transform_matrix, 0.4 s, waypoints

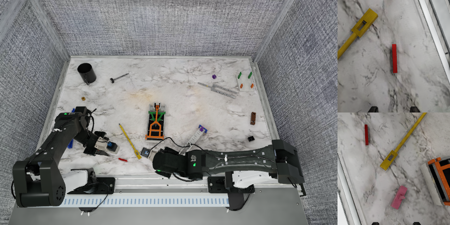R 85 19 127, 39 53 -75, 90 -37 22, 30. L 130 230 79, -15 -47 -87, -95 32 -1, 29. Camera -144 -15 923, 48 -2 -87, -1 -100 2
right matrix: 0.161 0.905 0.394 0.085 0.763 -0.367 0.532 0.019 0.626 0.215 -0.750 0.127; gripper: 0.030
left matrix: -0.283 -0.947 -0.154 0.130 -0.820 0.322 -0.474 0.230 0.498 -0.008 -0.867 0.079; gripper: 0.029

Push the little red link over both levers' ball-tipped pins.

right matrix: 0.161 0.905 0.394 0.085 0.763 -0.367 0.531 0.019 0.625 0.215 -0.750 0.126; gripper: 0.029
left matrix: -0.247 -0.960 -0.133 0.118 -0.829 0.280 -0.484 0.197 0.502 -0.009 -0.865 0.012; gripper: 0.028
